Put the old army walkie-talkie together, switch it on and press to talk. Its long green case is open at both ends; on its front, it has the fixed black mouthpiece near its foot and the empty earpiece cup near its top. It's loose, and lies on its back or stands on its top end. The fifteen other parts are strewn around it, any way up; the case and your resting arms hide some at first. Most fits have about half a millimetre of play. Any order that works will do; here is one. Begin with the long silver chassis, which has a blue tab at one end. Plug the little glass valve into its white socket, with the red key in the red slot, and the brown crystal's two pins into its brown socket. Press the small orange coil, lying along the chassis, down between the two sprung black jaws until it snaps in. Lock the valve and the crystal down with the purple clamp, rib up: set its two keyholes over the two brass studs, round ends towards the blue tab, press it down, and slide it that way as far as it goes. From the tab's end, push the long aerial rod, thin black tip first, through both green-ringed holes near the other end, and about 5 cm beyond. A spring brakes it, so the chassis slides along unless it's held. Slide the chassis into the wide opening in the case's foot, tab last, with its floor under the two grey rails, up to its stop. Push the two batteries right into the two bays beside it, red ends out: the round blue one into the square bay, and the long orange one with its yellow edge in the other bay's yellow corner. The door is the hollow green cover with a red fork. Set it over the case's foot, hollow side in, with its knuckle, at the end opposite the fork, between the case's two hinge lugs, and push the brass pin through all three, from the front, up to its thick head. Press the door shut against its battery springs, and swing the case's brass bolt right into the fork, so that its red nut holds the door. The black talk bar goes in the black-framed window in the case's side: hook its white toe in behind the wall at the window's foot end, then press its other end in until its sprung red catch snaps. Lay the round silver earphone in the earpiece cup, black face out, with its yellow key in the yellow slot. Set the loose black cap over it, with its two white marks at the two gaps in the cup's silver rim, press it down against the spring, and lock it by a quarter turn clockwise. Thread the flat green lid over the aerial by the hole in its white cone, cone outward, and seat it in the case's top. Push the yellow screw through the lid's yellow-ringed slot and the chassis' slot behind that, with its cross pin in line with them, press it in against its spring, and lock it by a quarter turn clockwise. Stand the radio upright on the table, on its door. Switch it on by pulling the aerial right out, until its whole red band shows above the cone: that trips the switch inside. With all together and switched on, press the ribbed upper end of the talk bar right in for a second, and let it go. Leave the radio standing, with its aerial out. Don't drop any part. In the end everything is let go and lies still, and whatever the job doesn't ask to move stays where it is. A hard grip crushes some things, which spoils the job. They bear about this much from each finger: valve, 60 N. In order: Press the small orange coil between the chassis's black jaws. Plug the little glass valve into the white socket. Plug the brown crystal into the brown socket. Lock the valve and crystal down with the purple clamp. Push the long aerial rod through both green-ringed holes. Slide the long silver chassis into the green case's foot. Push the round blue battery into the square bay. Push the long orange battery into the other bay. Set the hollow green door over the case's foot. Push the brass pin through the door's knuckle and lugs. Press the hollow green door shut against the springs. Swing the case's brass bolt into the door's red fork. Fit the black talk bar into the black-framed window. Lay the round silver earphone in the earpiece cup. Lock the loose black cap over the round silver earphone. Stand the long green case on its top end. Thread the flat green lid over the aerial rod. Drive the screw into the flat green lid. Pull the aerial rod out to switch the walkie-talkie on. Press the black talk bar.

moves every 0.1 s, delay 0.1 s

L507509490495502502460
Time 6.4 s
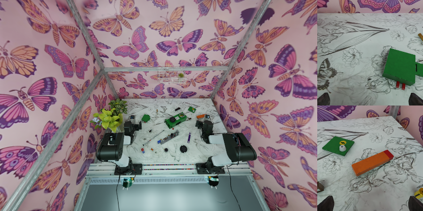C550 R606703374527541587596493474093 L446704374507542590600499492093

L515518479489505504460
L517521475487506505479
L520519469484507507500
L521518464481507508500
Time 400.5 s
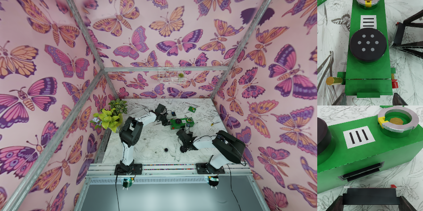C550 R562714355517554582598498481068 L529699370570570512514503401055

L503516504
L501515504
L501515503
L501515502
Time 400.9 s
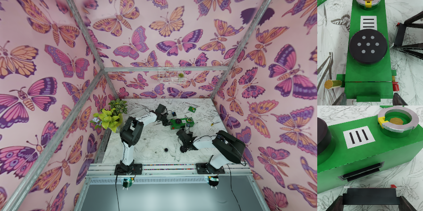C550 R562714355517554582598498481068 L529699370570570512514503401055

L501516502
L500514502
L500508501
L500502500
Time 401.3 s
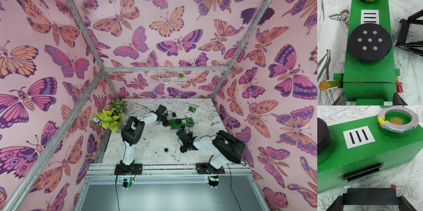C550 R562714355517554582598498481068 L529703371569571511515501401055

hold
hold
hold
L500500499500501500460
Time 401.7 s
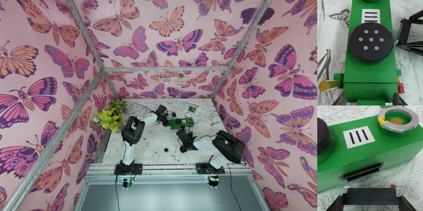C550 R562714355517554582598498481068 L529703371569571512515501401055

L500500499500501500460
L500500499500501500464
L499500499500500500471
L499500500500500500471
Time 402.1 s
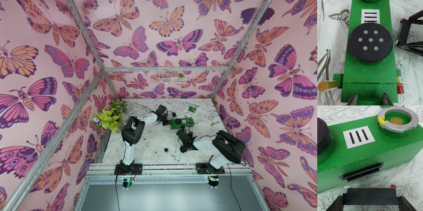C550 R562714355517554582598498481068 L529703371569571511515501401029

L499500499500500500471
R499500503499500500490 L499500499
R499500505498500501490 L499500499
R497500507497500501490 L499500500
R496499510497500501490
R494498508497499501490
R495500505
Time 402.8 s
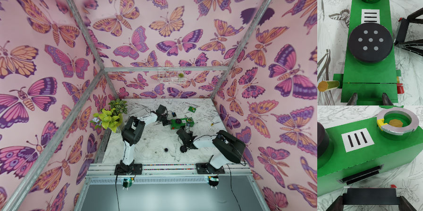C550 R562713357518555582598499480068 L529703371569571511515501401029

R497504503497499500490
R497504503
R497504504
R497504504497499500490
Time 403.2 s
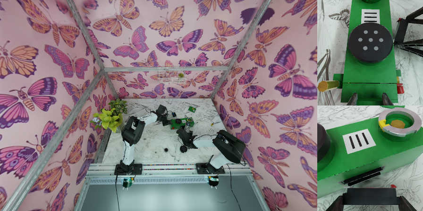C550 R562713357517556581598499480068 L529703371569571511515501401029

R497504504496499500490
R496503504496499500490
R496503504495499500490
R497503504495499500490
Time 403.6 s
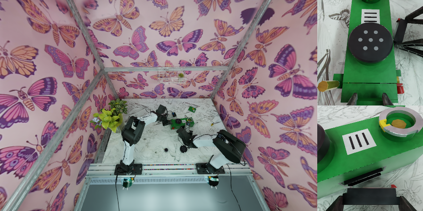C550 R561713358517558580598499480068 L529703371569571511515501401029

R498503503494499500490
R499502503494500500490
R499502502494500501490
R499501502494499501490
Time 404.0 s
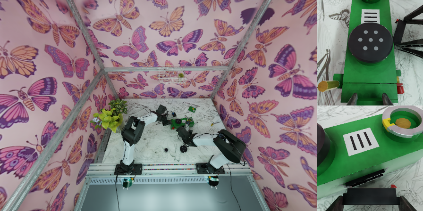C550 R561714358516562577598498481068 L529703371569571512515501401029

R499501502494499501490
R498499502494499501490
R498499502494499502490
R498499502494499502490
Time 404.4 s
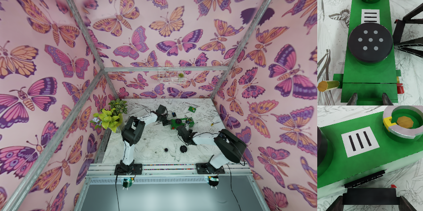C550 R561714359516565574598497481068 L529703371570571512515501401029

R498499502494499502490
R498499502494500502490
R498499502494500502490
R498499503495500502490
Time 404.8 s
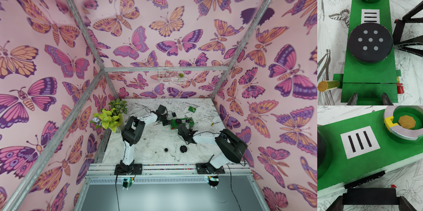C550 R561714359516569570598497481068 L529703371570571512515501401029

R498499503495499502490
R498499504496499502490
R498499505497499502490
R497499507
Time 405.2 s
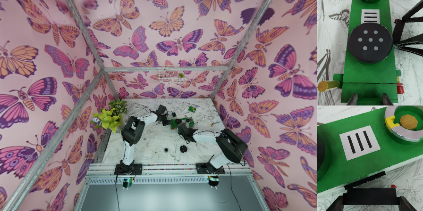C550 R561713359515572568598497481068 L529703371570571512515501401029

R497499508
R497499509
R497499509
R496499509
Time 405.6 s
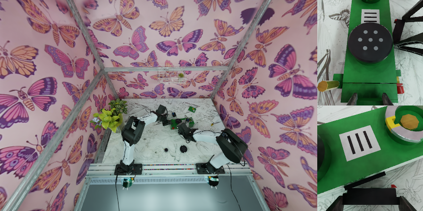C550 R561713359515573567598497481068 L529703371570571512515501401029

R497499508
R497499508
R497499508
R497499508
R497499508
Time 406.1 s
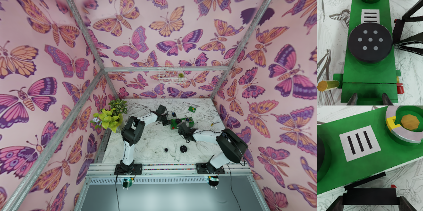C550 R561713359515573566598497482068 L529703371570571512515501401029

R497499508
R497499507
R497499507
R497499507
R497499507
R497499507
R497499506
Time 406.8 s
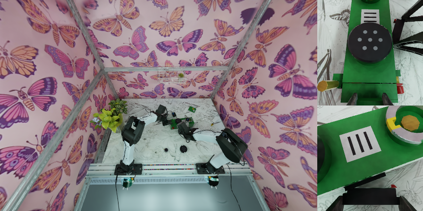C550 R561713361515573567598498481068 L529703371570571512515502401029

R497499501
R498499499
R498499499
R498499499
R498499499
hold
R497499500
R495499499
R493499499
R492499500
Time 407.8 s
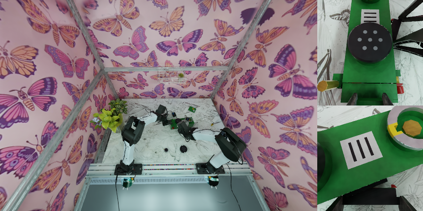C550 R561713361515573567598498481068 L529703371570571512515502401029

R491499500
R489499500501500502490
R489499500
R489499500501499503490
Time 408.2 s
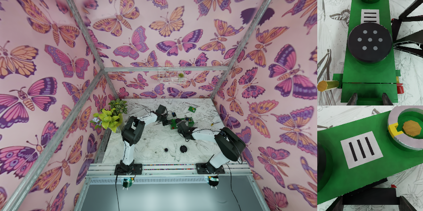C550 R561713361517573567598496480068 L529703371570571512515502401029

R489499500501499503490
R489499501501499503490
R489499501501499503490
R489499501501499503490
R490499501501498503490
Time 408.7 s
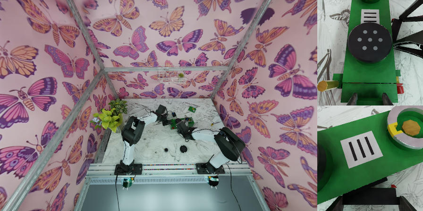C550 R561713361518572567598495479068 L529703371570571512515502401029

R491499501501498503490
R491499501501498503490
R491499501501498503490
R492499502500498503490
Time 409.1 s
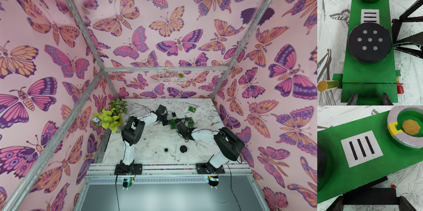C550 R559713361516572567598496480068 L529703371569571512515501401029

R498499502
R498499502
R498499502
R498499502
R498499502 L502500499
R498499502
R498499502
R498499502
R498499502
R498499502
R500499503500497501490
R502499503500494501490
R502499504500492501490
R503499503501490502490
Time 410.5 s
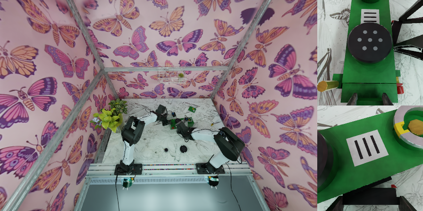C550 R559713361514573567599496484068 L529703371569571512516501401029

R503499503502490502490
R503499503502490501490
R503499503502490500490
R503499503502490500490
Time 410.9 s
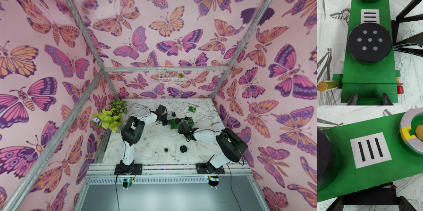C550 R559713362507573567600497493068 L529703371569571512516501401029

R503499503502490501490
R503499503502490501490
R503500503502491501490
R503500503502492500490
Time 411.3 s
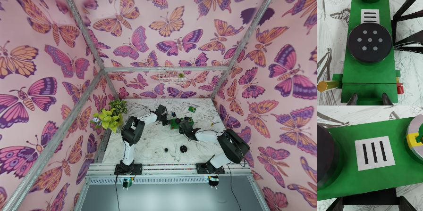C550 R560713363500574568600498503068 L529703371569571512516501401029

R503500503502492500490
R503500502502493500490
R503500502502493501490
R503500501502493501490
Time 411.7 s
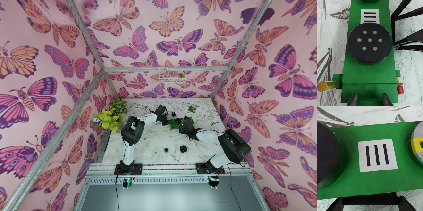C550 R560713364495574567600498509068 L529703371569571512516501401029

R503500501502492501490
R503500501502493501490
R503500501502493501490
R504500501502493501490
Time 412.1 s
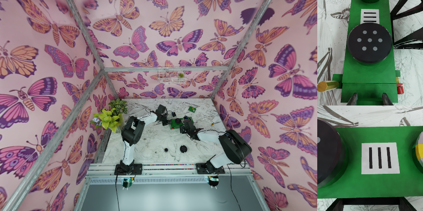C550 R560713365491574567599498516068 L529703371569571512516501401029

R503500500502495501490
R503500499502497501490
R503500499
R503500499
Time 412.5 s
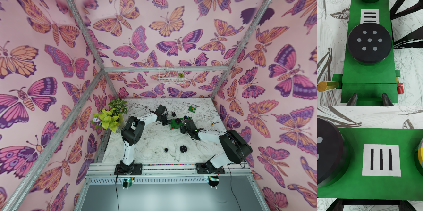C550 R560713365488574567598498520068 L529703371569571512516501401029

R503500499
R503500499
R503500499
R503500499
R503500499
R503500499
R503500499
R503500499
R503500499
R504500499501501500514 L499500501500500500527
R504501499500502499513 L498500502500499500527
R504501499500502499512 L497500502500499500523
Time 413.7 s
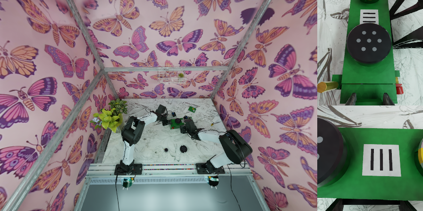C550 R559713366486573567598499521075 L530702370570571511514501401043

R509503498499503497500 L488502513502495502500
R510503498499503496500 L485503515502495502500
R510503498499503496500 L485503515502495502500
R509492486498502496500 L477494514502495502500
R508481474498501496500 L468485512502494502500
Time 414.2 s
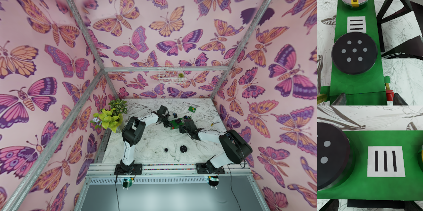C550 R559713366485573567598500522081 L532702368571570508511500401056

R502478462494497495479 L461476509501495502500
R500486453490494493479 L456468508502494503500
R499506448483492489488 L465473509503495502500
R497515446479490486500 L474484510504495503500
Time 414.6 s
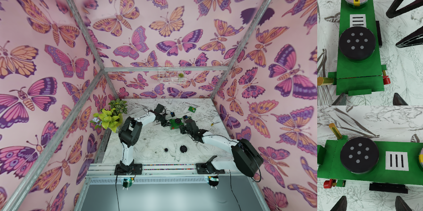C550 R552701357476570567595502531061 L525695367572569507511499401056

R503517458482493487500 L481495510503495503500
R502515459482492488500 L482499512503494504500
R500514457482490488500 L483498514503494504500
R500512461484491489500 L483497515504493503500
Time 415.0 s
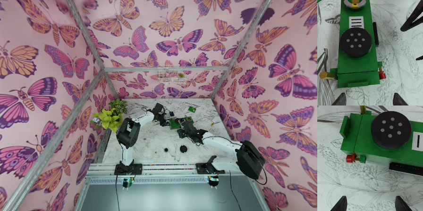C550 R546702347473580554590501543060 L524695366572570506510498401056

R498511460484490488500 L485496514504494503500
R498513457483489487500 L489496511504495503500
R501514462484491487500 L495497508503497502500
R501515460483490486500 L498499504
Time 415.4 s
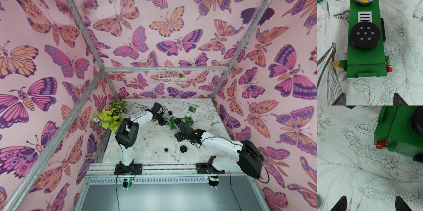C550 R538700338467585542583504556060 L520694369570571511515501401056

R501516458482489485500 L500500502
R503515462485491486500
R502514460484489486500
R502514458484488485500
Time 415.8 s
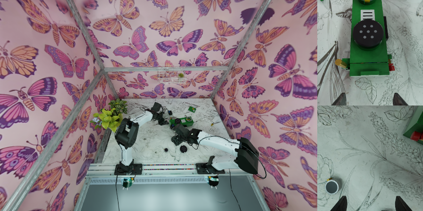C550 R532700330467590529575506565060 L520694369569572512516501401056

R505513465486490486500
R503512463485489485500
R503512462485487483500
R506512469488489484500
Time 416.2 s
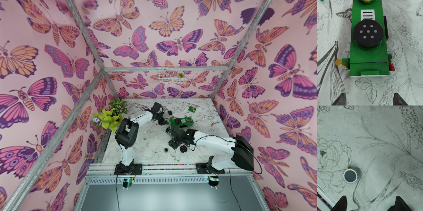C550 R524701321468594515567511574060 L520694369569572512516501401056

R506514472490487483500
R509515476491487481500
R510514480492488482500
R511514485495488481500
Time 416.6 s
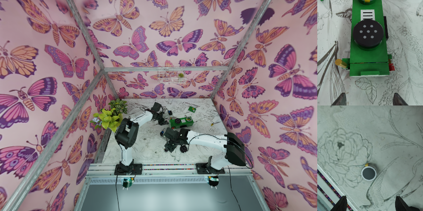C550 R517702316472596505557512581060 L520694369569572512516501401056

R515514490497488480500
R513514493498488479500
R519514494498491481500
R523513495499492481500
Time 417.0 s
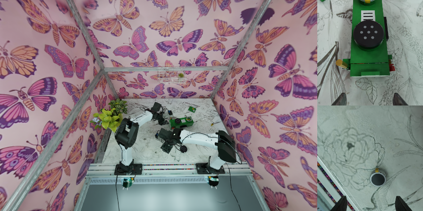C550 R512703314478598501548510587060 L520694370569571512516502401056

R524512497500492481500
R521512498500492481500
R521513499501492481500
R522514499501492481500
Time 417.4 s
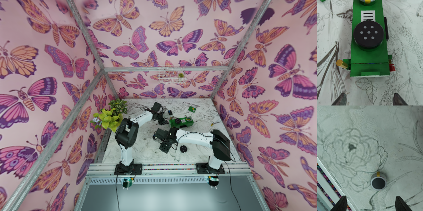C550 R510704315483599501543507590060 L520694370569571512516502401056

R523512498501493481500
R525510498500495483500
R528509497499497484500
R530508497499498485500
